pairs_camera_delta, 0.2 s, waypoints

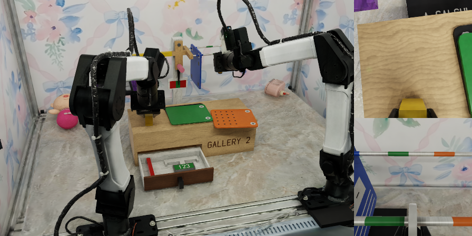R 160 -204 1277, -20 -15 97, 98 -12 18, 15. L -90 -13 1131, -4 48 87, 100 -4 7, 24. Camera 701, 0 -87 -49

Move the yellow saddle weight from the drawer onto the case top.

R: position x=-19 y=+5 z=-5 rotation rx=-0.6 ry=+0.4 rz=+0.8 grip=-3 | L: position x=+0 y=+0 z=+0 grip=-24
